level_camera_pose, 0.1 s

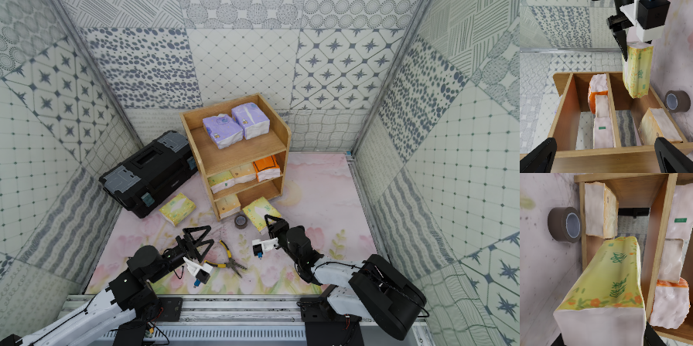R 34 769 379, -54 28 79, -15 -96 24, 44. L -165 678 284, 78 8 62, -6 100 -6, 90. Camera 881, 0 78 63, 100 0 0
R509692345446528579485404524044 L459670321578508562494600494090

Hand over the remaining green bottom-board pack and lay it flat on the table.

R495677335420518557486402510000 L459669320580506560495600497091
